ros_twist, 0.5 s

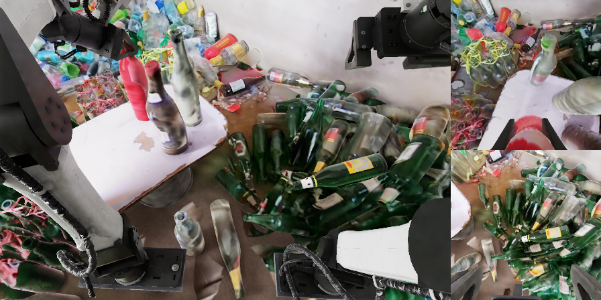R 276 -239 590, 49 1 -87, 3 -100 0, 94. L 446 259 504, 63 -37 -68, -50 -87 1, 29. Camera -83 -1 832, 58 3 -81, 4 -100 -1

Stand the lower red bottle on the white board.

right_twist: {linear: {x: 0.000, y: 0.000, z: 0.000}, angular: {x: 0.00, y: 0.00, z: 0.00}}
right_gripper: {position: 0.094}
left_twist: {linear: {x: 0.001, y: -0.002, z: -0.005}, angular: {x: -0.01, y: 0.02, z: -0.02}}
left_gripper: {position: 0.000}
